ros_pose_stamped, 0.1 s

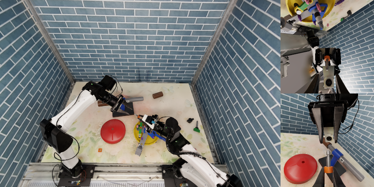R 228 -71 261, 51 86 -5, 81 -47 34, 13. L 252 -6 295, -28 -83 -48, 80 -48 36, 26. Camera -108 -59 899, 63 -1 -78, 0 -100 2
right_pose: {position: {x: 0.2277, y: -0.0708, z: 0.2614}, orientation: {x: -0.558, y: -0.463, z: -0.650, w: 0.230}}
right_gripper: {position: 0.0130}
left_pose: {position: {x: 0.2524, y: -0.0056, z: 0.2949}, orientation: {x: 0.791, y: 0.343, z: -0.339, w: 0.378}}
left_gripper: {position: 0.0265}

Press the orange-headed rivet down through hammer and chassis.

right_gripper: {position: 0.0000}
left_pose: {position: {x: 0.2506, y: -0.0082, z: 0.2957}, orientation: {x: 0.779, y: 0.355, z: -0.359, w: 0.372}}
left_gripper: {position: 0.0272}
